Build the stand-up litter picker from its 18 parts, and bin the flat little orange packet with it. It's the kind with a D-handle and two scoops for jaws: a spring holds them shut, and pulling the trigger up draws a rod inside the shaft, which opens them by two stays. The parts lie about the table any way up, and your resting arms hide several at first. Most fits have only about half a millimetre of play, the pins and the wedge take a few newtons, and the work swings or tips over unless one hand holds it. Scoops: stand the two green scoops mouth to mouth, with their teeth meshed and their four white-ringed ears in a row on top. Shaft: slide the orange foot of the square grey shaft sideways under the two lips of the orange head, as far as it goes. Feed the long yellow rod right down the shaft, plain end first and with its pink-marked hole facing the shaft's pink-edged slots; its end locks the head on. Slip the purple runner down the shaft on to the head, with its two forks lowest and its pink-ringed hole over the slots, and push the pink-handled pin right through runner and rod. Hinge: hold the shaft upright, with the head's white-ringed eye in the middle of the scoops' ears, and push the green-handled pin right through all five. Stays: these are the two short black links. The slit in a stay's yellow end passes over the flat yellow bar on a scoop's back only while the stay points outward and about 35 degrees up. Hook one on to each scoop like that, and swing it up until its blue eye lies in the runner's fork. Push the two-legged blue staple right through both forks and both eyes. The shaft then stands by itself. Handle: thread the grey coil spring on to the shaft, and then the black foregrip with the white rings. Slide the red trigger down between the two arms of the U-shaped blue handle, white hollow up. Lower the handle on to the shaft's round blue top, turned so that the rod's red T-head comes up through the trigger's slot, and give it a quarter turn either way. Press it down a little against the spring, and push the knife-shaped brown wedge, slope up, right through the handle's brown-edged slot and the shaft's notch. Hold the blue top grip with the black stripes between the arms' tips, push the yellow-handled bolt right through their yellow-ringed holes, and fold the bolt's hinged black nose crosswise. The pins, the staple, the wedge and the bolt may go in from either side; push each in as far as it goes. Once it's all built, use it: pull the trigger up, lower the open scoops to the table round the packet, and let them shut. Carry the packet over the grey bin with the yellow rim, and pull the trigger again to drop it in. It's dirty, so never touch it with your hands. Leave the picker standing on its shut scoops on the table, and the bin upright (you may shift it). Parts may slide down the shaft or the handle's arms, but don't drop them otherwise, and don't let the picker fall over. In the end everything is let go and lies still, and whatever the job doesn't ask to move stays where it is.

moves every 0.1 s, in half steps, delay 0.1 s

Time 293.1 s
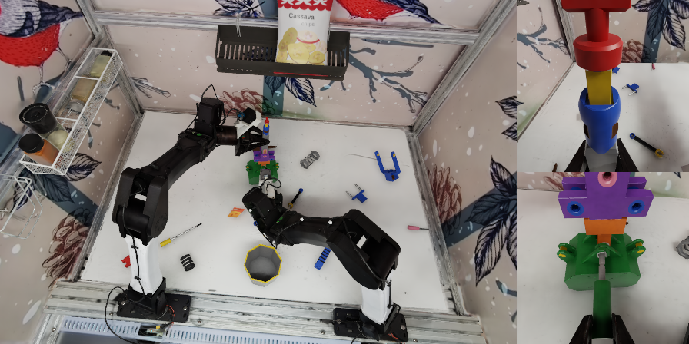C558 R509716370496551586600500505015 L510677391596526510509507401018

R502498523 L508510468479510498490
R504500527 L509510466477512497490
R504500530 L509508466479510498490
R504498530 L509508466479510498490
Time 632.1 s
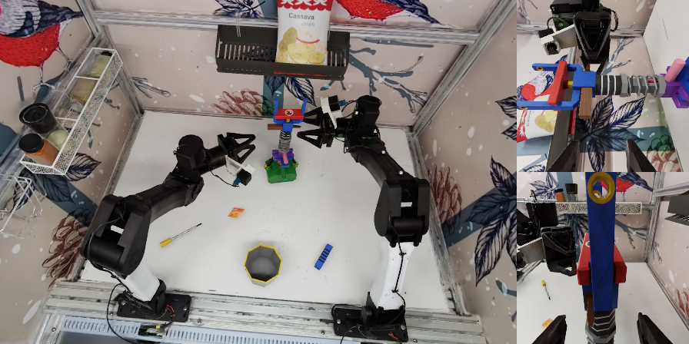C558 R534666395400502509509501600058 L497670381586505551500600491037

R551498498490538496500 L441534459461486494500
R541504494487532496500 L448538464462486495500
R534516487482532493500 L446544464461484494500
R527530479473530490500 L444548462458482493500
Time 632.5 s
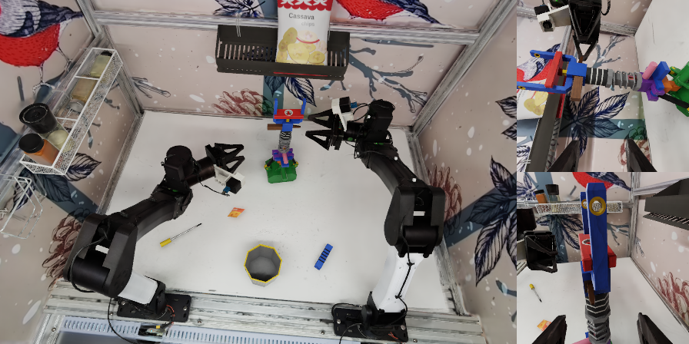C558 R540664394403505523523504597058 L490673375583510555503597477037

R523538478472526488500 L448546466461484494500
R520540472468524487500 L446546464459484495500
R519546468464526485500 L443548461456484495500
R516548468466522488500 L450548462459486495500
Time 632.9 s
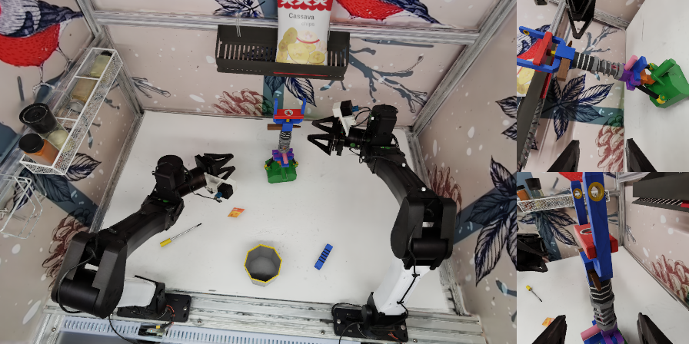C558 R541668389406514532534515593058 L481679369578518559508592461037

R516548465465522487500 L449552458456484495500
R518550464464524485500 L446560455452484493500
R516546465466520488500 L451556458456486495500
R516546462465522487486 L450556454456486495500
